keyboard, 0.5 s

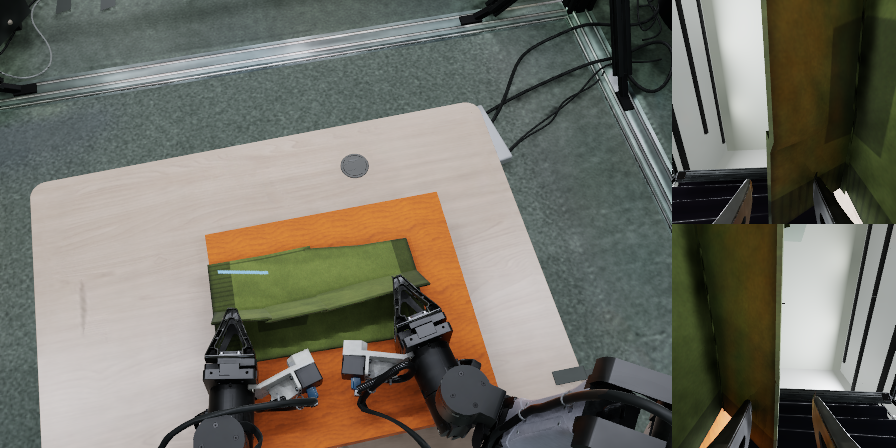R 87 906 354, -36 1 93, -6 -100 -1, 41. L -135 909 310, -3 2 100, -4 100 -2, 41. Camera 1064, 0 89 45, 100 0 0

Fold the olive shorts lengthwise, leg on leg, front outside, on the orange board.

R> d47 r30 s43 k20 l3 L> d47 r13 s52 k19 q1 l12
